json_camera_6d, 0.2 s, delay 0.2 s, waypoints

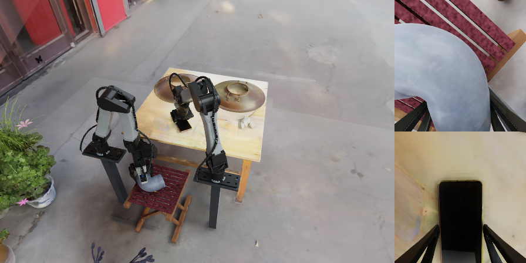R -94 -68 1389, -14 42 89, 92 -28 28, 76. L -288 247 1269, 8 87 49, -94 23 -26, 79. Camera 1408, -1 -73 -69
{"right": {"position": [-0.094, -0.068, 1.389], "rotation": [-0.373, -0.860, 0.349, 0.917, -0.285, 0.280], "gripper": 0.076}, "left": {"position": [-0.288, 0.247, 1.269], "rotation": [0.335, 0.442, -0.832, -0.939, 0.228, -0.257], "gripper": 0.079}}

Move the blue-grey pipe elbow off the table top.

{"right": {"position": [-0.093, -0.061, 1.393], "rotation": [-0.381, -0.852, 0.359, 0.913, -0.284, 0.294], "gripper": 0.036}, "left": {"position": [-0.284, 0.246, 1.269], "rotation": [0.338, 0.443, -0.830, -0.937, 0.238, -0.255], "gripper": 0.038}}
